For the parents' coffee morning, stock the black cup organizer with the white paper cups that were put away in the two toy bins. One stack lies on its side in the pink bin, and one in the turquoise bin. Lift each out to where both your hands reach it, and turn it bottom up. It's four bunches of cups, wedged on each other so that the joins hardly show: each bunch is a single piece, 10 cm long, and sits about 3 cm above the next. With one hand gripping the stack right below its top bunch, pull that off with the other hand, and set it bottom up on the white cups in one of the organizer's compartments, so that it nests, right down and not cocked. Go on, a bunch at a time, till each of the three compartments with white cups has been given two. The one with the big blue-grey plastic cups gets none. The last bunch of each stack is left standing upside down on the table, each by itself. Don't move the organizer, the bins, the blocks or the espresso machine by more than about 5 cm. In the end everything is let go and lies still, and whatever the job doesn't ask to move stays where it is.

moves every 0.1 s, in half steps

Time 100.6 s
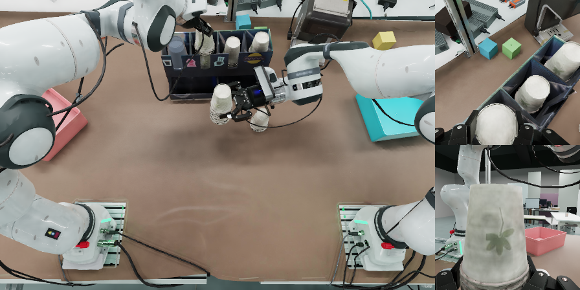C572 R500698346404500472472500596074e623612304 L493684414538584540573500432051e407600292

L498574496
L496576494
L496566492
L494556492
L494546490
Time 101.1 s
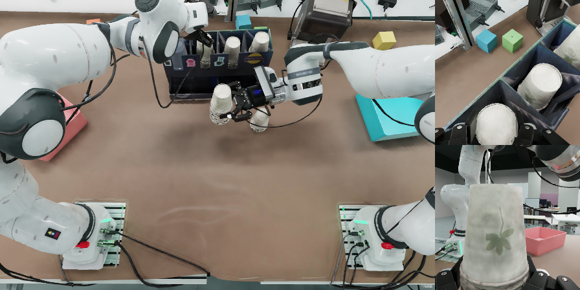C572 R500698346404500472472500596074e623612304 L493697415538584540573500432051e409603296

L492540490
L494526490
L494516490
L492512488
L492512488
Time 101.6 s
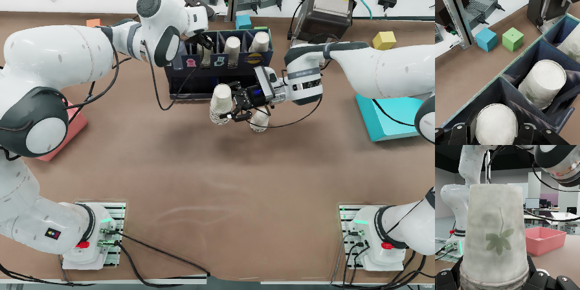C572 R500698346404500472472500596074e623612304 L493699415538583540573500432051e409604298

L492512488
L492512488
L490512488
L490512488
L490512488
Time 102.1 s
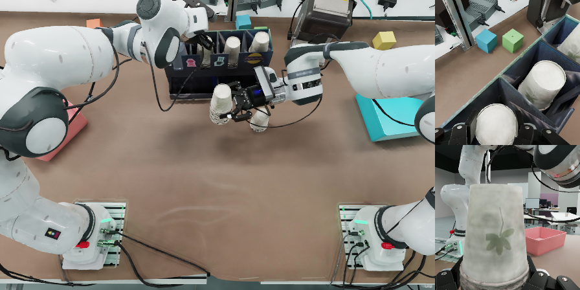C572 R500698346404500472472500596074e623612304 L493699415538583541573500432051e409604298

L490512488
L490512488498500502515
L490512488498500502515
L490512488498500502515
L490510488498500502512
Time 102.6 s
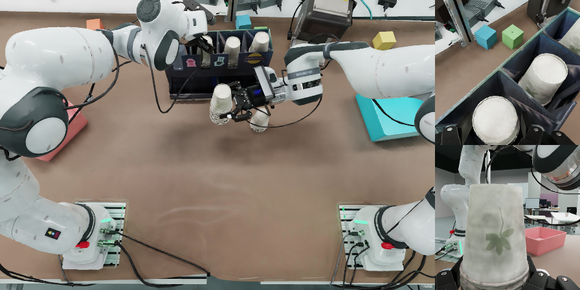C572 R500698346404500472472500596074e623612304 L492702413537584540573500432066e409604297

L496494498
L504480504
L506476506
L504480504
L504488502
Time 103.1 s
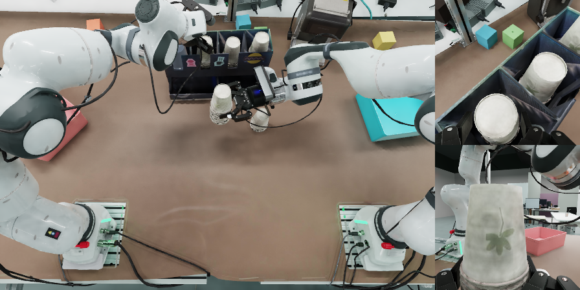C572 R500698346404500472472500596074e623612304 L491701413538583541573500432066e409604297

L504498502
L502504500
L502480500
L500454500
L500416494
L500386488
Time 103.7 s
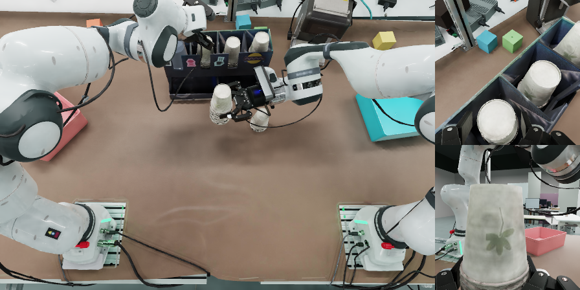C572 R500698346404500472472500596074e623612304 L492696413538583541573501432066e408602295

L506372460496500502522
L513370434496498502522
L521384400496496502522
L527400376496496502510
L528422356496496504500
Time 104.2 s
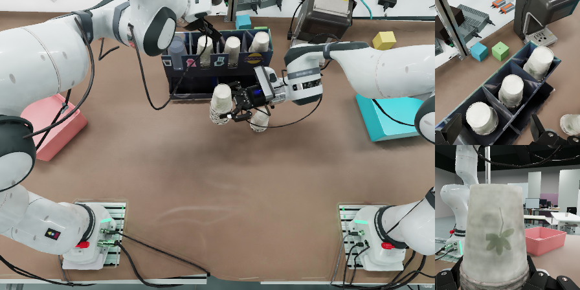C572 R500698346404500472472500596074e623612304 L498670400540583539572499430088e404594280

L526436346498496504500
L522450342500494506500
L518462340500494506500
L516478340500494508500
L516490340500494508500
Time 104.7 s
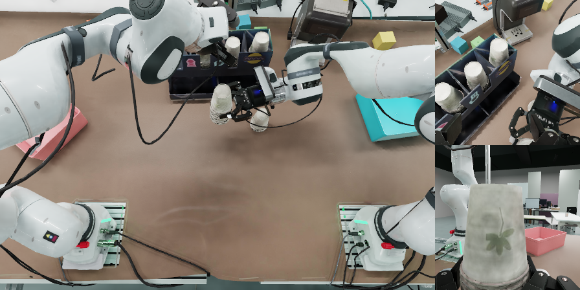C572 R500698346404500472472500596074e623612304 L507661369539584537571498430088e399590262

L512516364502494506500
L507538386502494506500
L497564430504494504500
L492580466504494502500
L492584492504494500500
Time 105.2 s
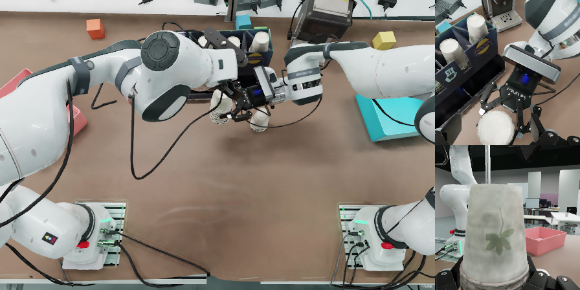C572 R500698346404500472472500596074e623612304 L510668350537585536571499430088e396589252

L494582504504494500500
L500554508504496500500
L506530510
L508510512
L508500514
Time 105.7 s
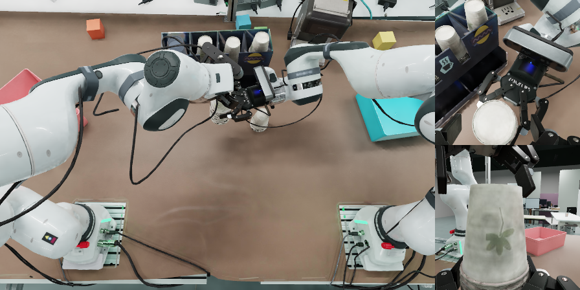C572 R500698346404500472472500596074e623612304 L508679349536586537572499431088e397589254

L508498512
L506498512
L506500510
L504500508
L504500506
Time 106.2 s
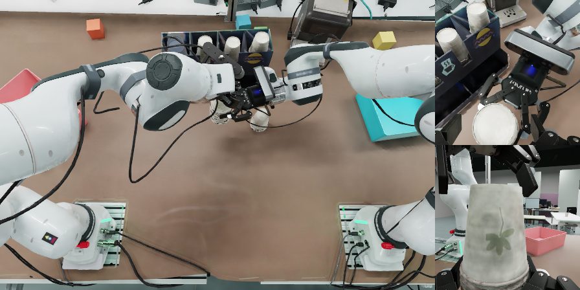C572 R500698346404500472472500596074e623612304 L508679350536585539573500432088e398589254

L502498506
L500498504
hold
hold
hold
hold
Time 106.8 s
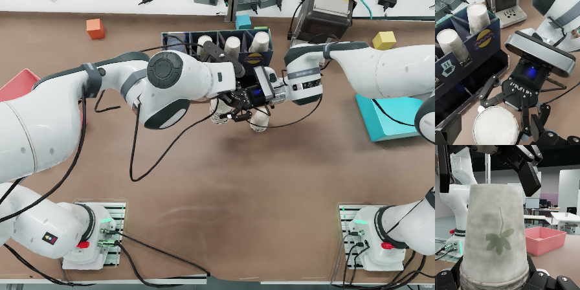C572 R500698346404500472472500596074e623612304 L509678351536585539573500432088e398589255

L498500500500500500460
L498500498500500500460
L500500498500500500460
L500500498500500500460
L500500498500500500460
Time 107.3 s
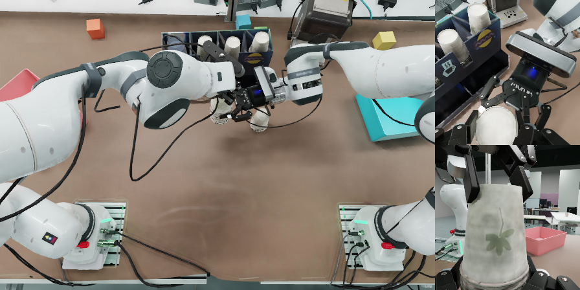C572 R500698346404500472472500596074e623612304 L509678351536585539573500432051e398589255

L500500498500500500460
L500500498500500500460
L500500498500500500460
hold
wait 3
R500500500500500500514
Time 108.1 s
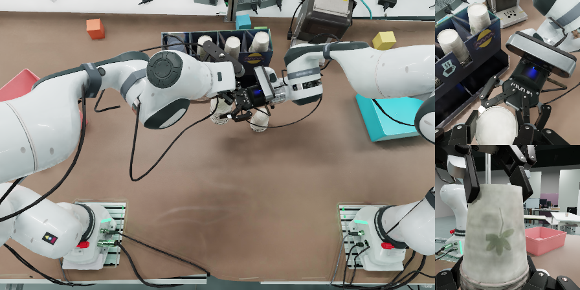C572 R500698346404500472472500596074e623612304 L509678351536585539573500432051e398589255

R500500500500500500514
R500500500500500500514
R500500500500500500508
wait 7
L498484500502500498490
L496470500504500498490
L494454500506500496490
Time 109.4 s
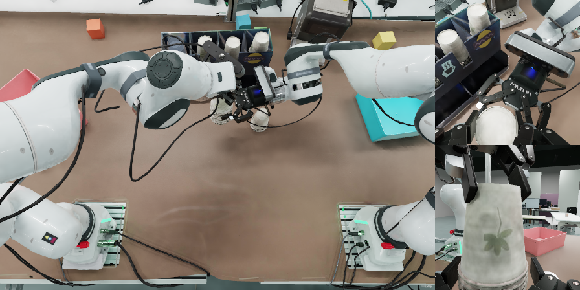C572 R500698346404500472472500596087e623612304 L509678351536585539573500432051e398589255

L492442500506500494490
L492450500506500494490
L492464498
L494480496
L494490496
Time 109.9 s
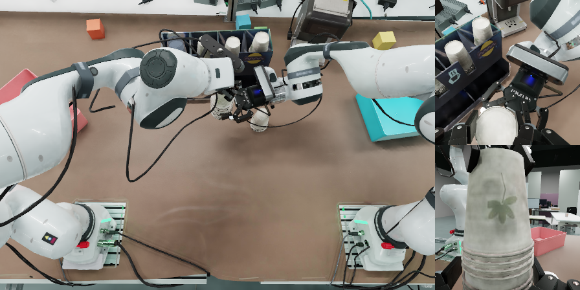C572 R500698346404500472472500596087e623612304 L509671351538582542573501432051e396589252

L494494496
L494494496
L494494494
L494496494
L494498494
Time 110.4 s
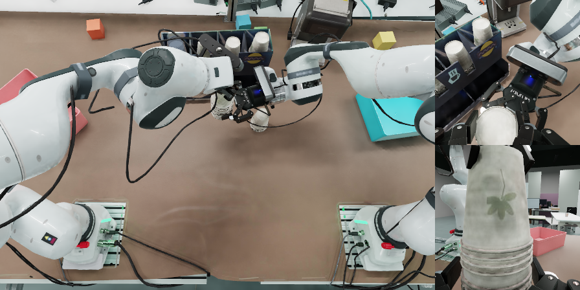C572 R500698346404500472472500596087e623613304 L508671351539582542573500432051e396589251

L496500496
hold
hold
hold
hold
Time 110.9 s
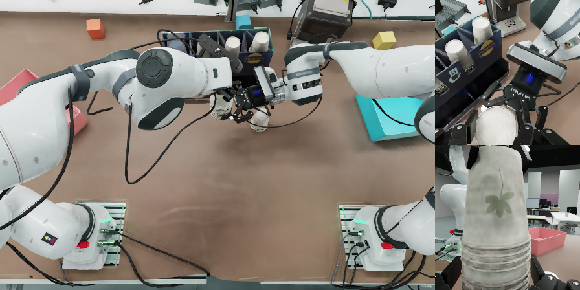C572 R500698346404500472472500596087e623613305 L508671351539582542573500432051e395589251

R500498498500500500460
R500498498500500500460
R500498500500500500460
R500498498500500500460
R500498498500500500460
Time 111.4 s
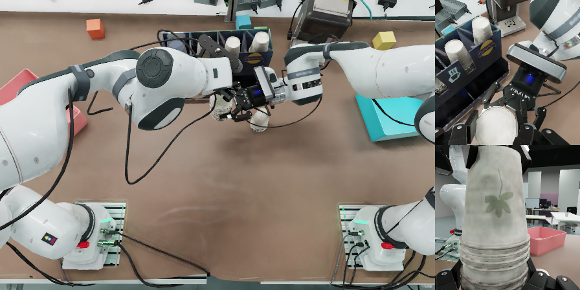C572 R500698346404500472472500596073e623613305 L508671351539582542573500432051e395589251

R500498498500500500460
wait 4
L502482502
L502462502
L502424502
L502388504
R502506502 L502350506
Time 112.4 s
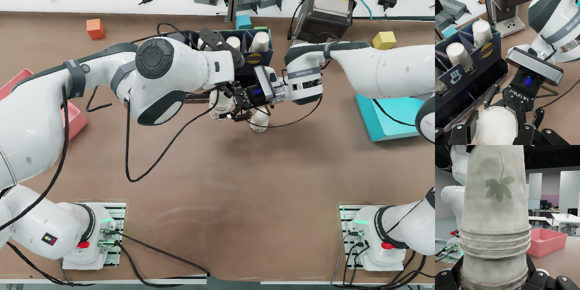C572 R500697346404499471471500596073e623612304 L508663351538583541573500432051e395589250

R502510502 L498334504
R502506504 L504364534
R500502506 L513398568498500502490
R498498506 L525462618
R498498506 L538514660492500504490
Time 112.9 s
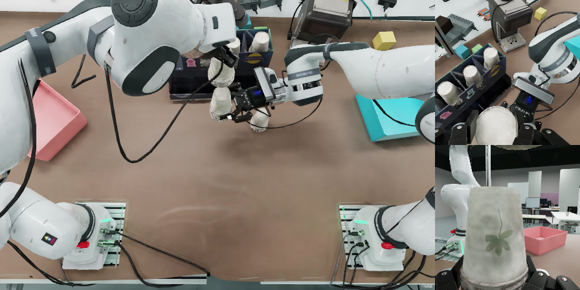C572 R501698345404500472472501596073e623612304 L508640358539582542573501432051e394589251

R498498506 L546552693492500504490
R498496506 L552568709492500506490
R498496506 L552566711494500506490
R498496504 L552558707496500506490
R498498504 L548556697498498506490
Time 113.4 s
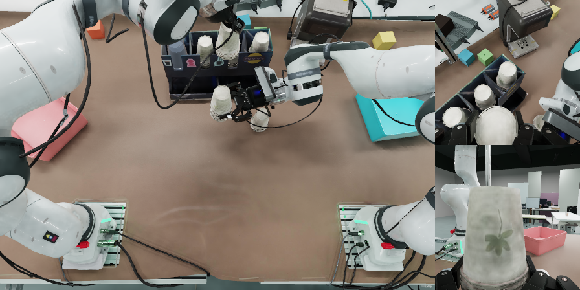C572 R501698346404500472472500596073e623612304 L514651391537585538573499431051e407595279

L544558689
L536572652502498500490
L529586620506498498490
L519592578508498496490
L511588550512498494490
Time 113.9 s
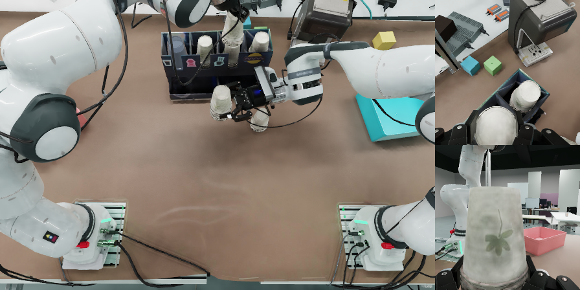C572 R500698346404500472472500596073e623612304 L519665412537585537573498432051e415607298

L504558528510500496490
L496532516508500498490
L492512510506498500490
L490502510506498500490
L490502510
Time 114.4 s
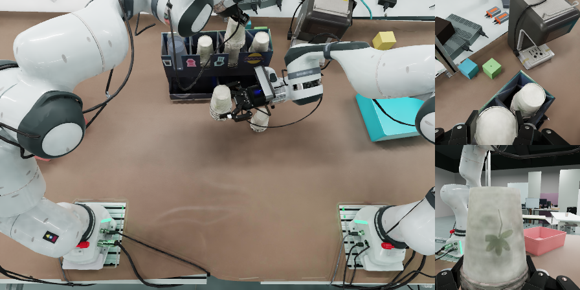C572 R500698346404500472472500596073e623612304 L521672415540583540573498431051e416609300

L488504508
L490504506
L492504502
L496500498
L500498494
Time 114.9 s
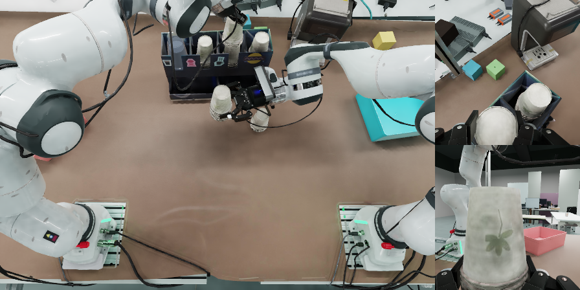C572 R500698346404500472472500596073e623612304 L519672416539582542573501431051e416609300

L502496494
L502498496
hold
hold
hold
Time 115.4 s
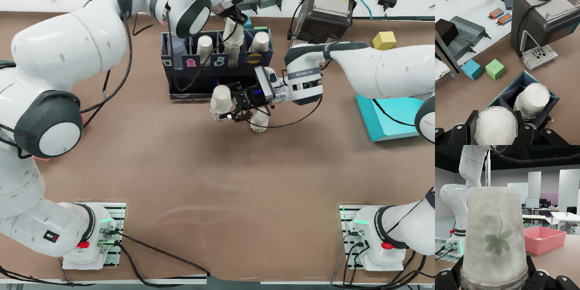C572 R500698346404500472472500596073e623612304 L519672415539582542573500432051e415608300

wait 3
L502516500
L502532500
L502552500
L502566502
L502574506
L502578508
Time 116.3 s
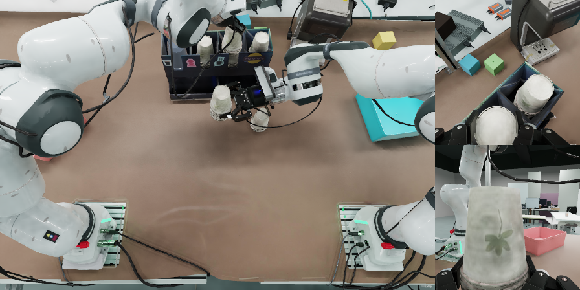C572 R500698346404500472472500596073e623612304 L519680414539583541573500432051e415609300

L502570510
L502562510
L500552510
L500548510
L500534510
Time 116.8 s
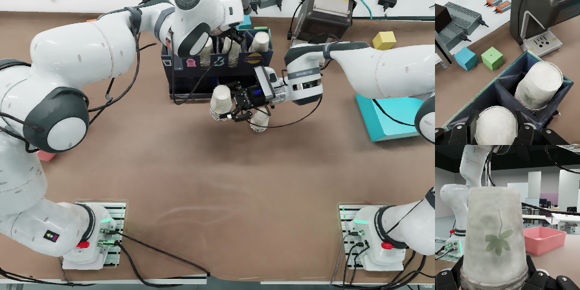C572 R500698346404500472472500596073e623612304 L519691414539582541573499431051e416611303

L500522512
L500514510
L498514510
L498514510
L498514510
L500514510
L500514508
L500514508
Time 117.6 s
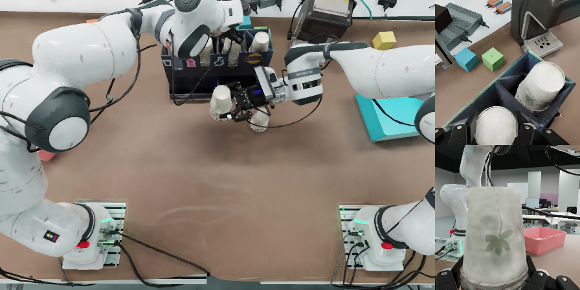C572 R500698346404500472472500596073e623612304 L519692414540582542573499432051e417611303

L498514506
L498514506
L498514506
L498512506498500502515
L498512506498500504515
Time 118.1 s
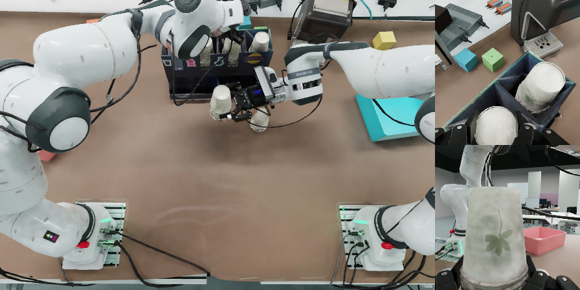C572 R500698346404500472472500596073e623612304 L519692414540582542573499432052e417611303

L498512506498500504515
L498512506498500502512
L506500502
L508490500
L506490500
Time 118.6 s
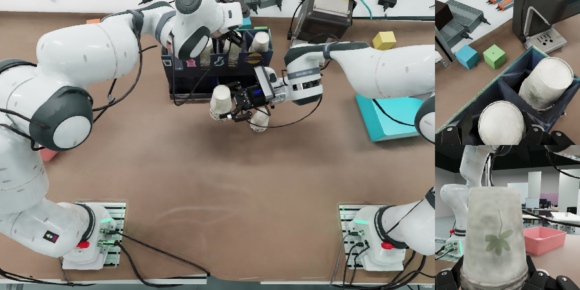C572 R500698346404500472472500596073e623612304 L518695415538583541573500432066e417612304

L506490500
L504490500
L504494498
L502496498
L500470496
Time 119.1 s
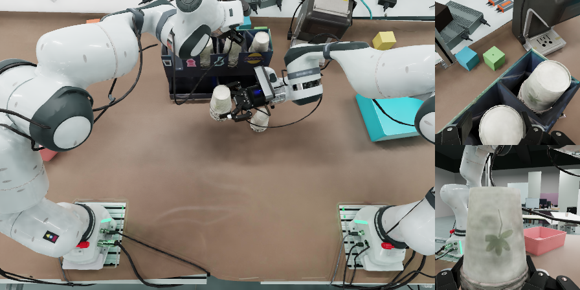C572 R500698346404500472472500596073e623612304 L519693416539582542573500432066e417612303

L498442496
L496404486
L492374472
L485368426498500500522
L475378386496502500522
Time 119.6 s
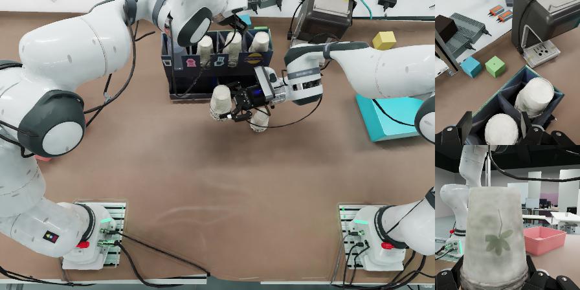C572 R500698346404500472472500596073e623612304 L520676414538582543573501432072e415607298

L466404344496500502522
L454432313494500502510
L444456297494498504500
L436472289494496504500
L432488289494496504500
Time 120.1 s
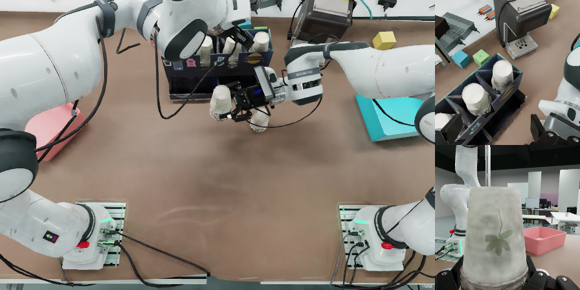C572 R500698346404500472472500596073e623612304 L518662388539583540572500430088e408595280

L430498291496496504500
L432522309496496504500
L436542329496494504500
L445572377498494502500
L455592419
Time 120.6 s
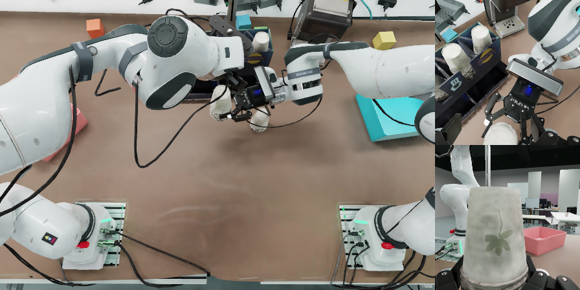C572 R500698346404500472472500596073e623612304 L512663355536585538572501431088e398589256

L466602460
L474602482
L482572492
L488542496
L490520500
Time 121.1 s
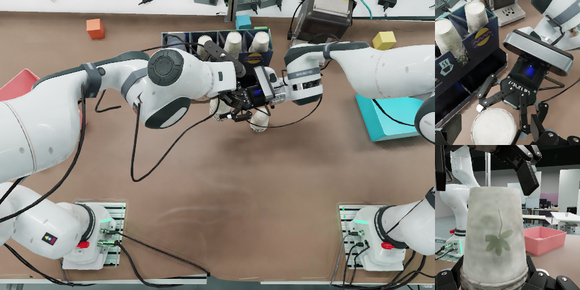C572 R500698346404500472472500596073e623612304 L509678350536586537573499431088e398589255

L490508500
L490506500
L490506500
L488506502
L488506502
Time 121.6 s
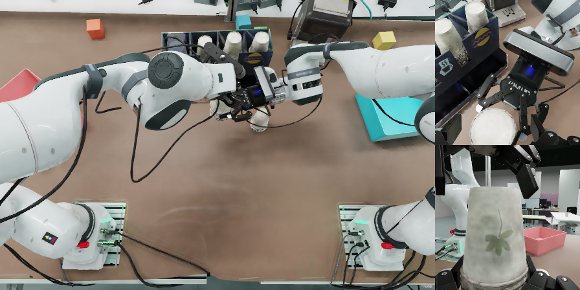C572 R500698346404500472472500596073e623612304 L509679350537585538573499432088e398589255

L488502502
L492498500
L494494498
L496494496
L496494496
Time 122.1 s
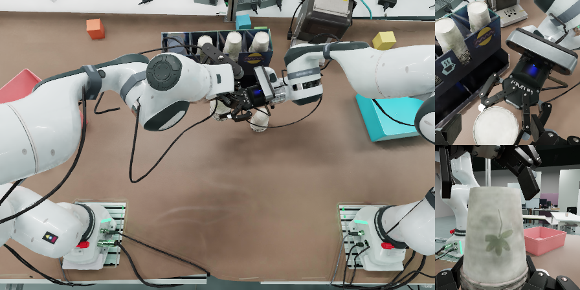C572 R500698346404500472472500596073e623612304 L508679350536585539573500432088e398589255

L498498498
hold
hold
hold
hold
L500502500500500500460
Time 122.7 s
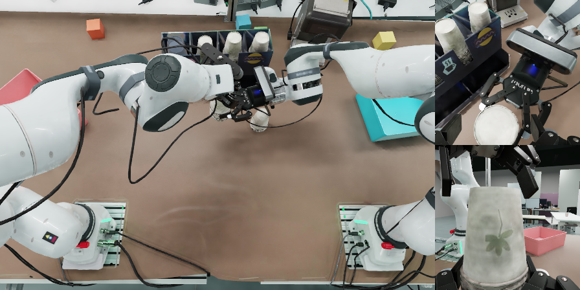C572 R500698346404500472472500596073e623612304 L508679350536584539573500432088e398589254

L500502500500500500460
L500502500500500500460
L502500500500500500460
L502500500500500500460
L502500500500500500460
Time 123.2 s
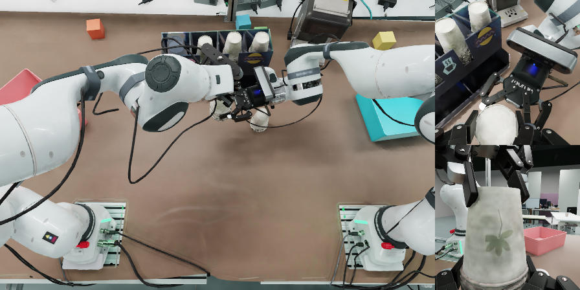C572 R500698346404500472472500596073e623612304 L508679350536585539573500432051e398589254

L502500500498500500460
L502500500498500500460
hold
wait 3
R500498500500500500514
R500498500500500500514
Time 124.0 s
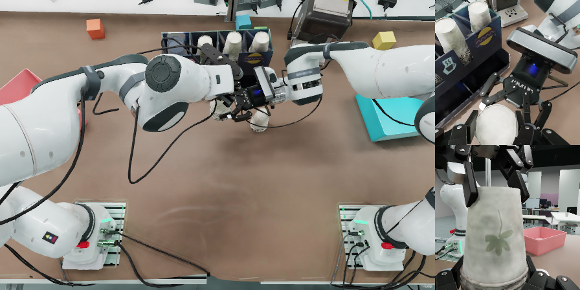C572 R500698346404500472472500596076e623612304 L508679350536585539573500432051e398589254

R500498500500500500514
R500500500500500500508
L504496502
L504496502
L504498502
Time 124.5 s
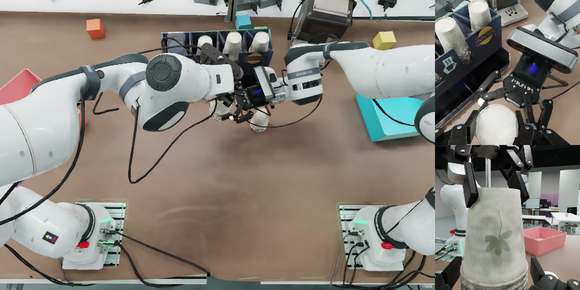C572 R500698346404500472472500596087e623612304 L508679350536585539574500432051e398589254

hold
hold
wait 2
L502486502502502500490
L502468502504502498490
L500454500
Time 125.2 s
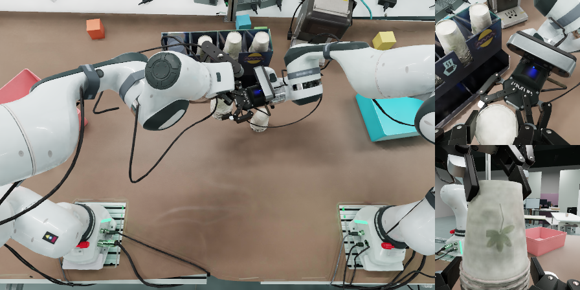C572 R500698346404500472472500596087e623612304 L508677351537584539574499433051e398589254

L498444498504502498490
L492456494
L490468490
L490482488
L490490488
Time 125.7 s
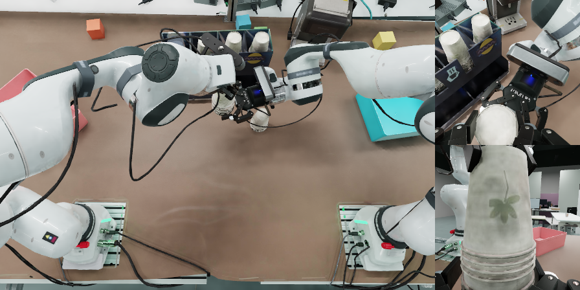C572 R500698346404500472472500596087e623612304 L509672352538584540574499433051e397589252

L490494490
L490494490
L490494490
L490496492
L490500494
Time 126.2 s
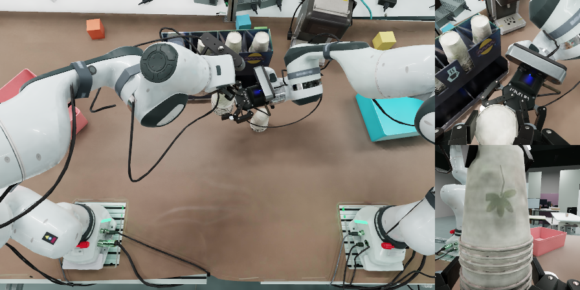C572 R500698346404500472472500596087e623612304 L509671351538584540573500432051e396589251

L492502496
L496504498
hold
hold
L504500502
L504500502
L504500502
L504500502
L504500502
L504500502
L504500502
L504500502
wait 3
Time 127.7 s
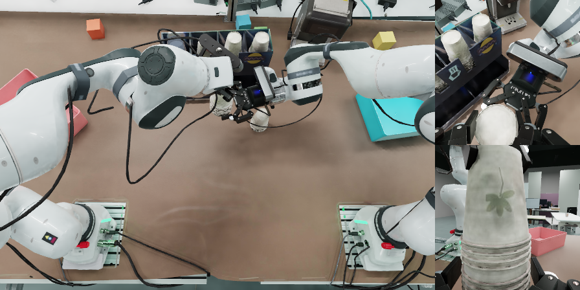C572 R500698346404500472472500596087e623612304 L508671350537583541573500432051e395589250

hold
R500500500500500500460
R500500500500500500460
R500500500500500500460
R500500500500500500460
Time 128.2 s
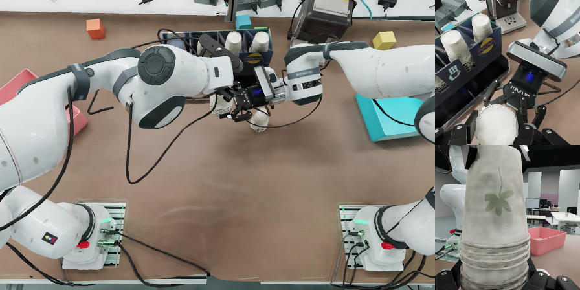C572 R500698346404500472472500596074e623612304 L508671350537583540573500432051e395589250

R500500500500500500460
R500500500500500500460
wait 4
L502482502
L502464502
L502424502
L502388502
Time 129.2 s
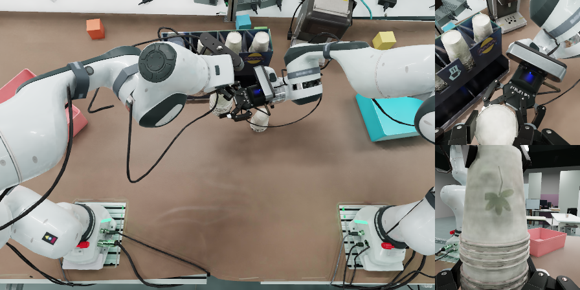C572 R500697346404499472472500596074e623613305 L508668351537584540573500432051e395589250

R502504498 L502350502
R502504498 L494336496
R502502498 L480362526
L469392558
L459454604496502504490
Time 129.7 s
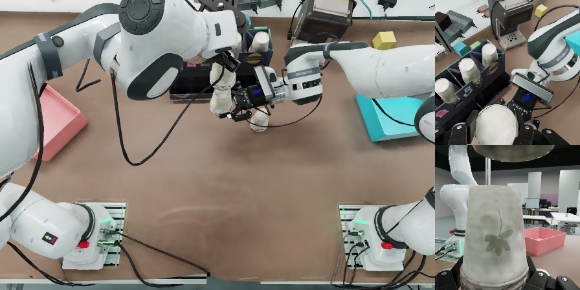C572 R500698347404500472472500596074e623613305 L507643357538582542574500432051e394589250

L456502640492502506490
L460538666490502506490
L466552678490502506490
L470552678492502506490
L472546676492502504490
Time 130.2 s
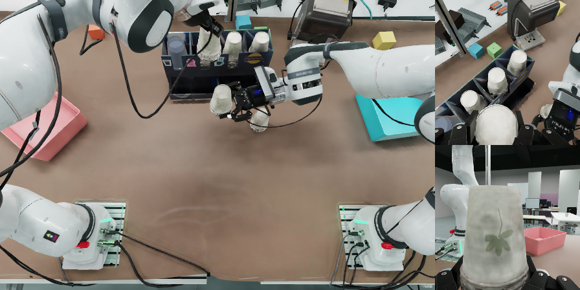C572 R500698346404500472472500596074e623613305 L498650387535585539574501432051e400591268

L474544668494502504490
L474546660494502504490
L481560624496502500490
L487572592500502496490
L495576552504502494490
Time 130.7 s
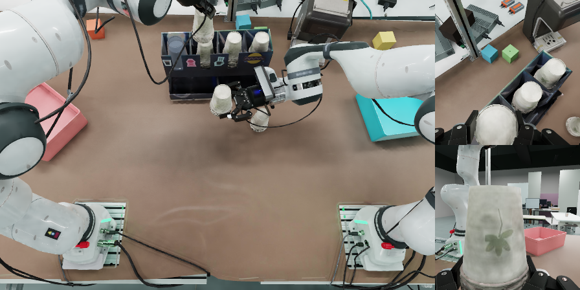C572 R500698346404500472472500596074e623613305 L493663413535586538574500432051e405598288

L498574524508502492490
L496546502506502494490
L492520490
L490498486
L490486486
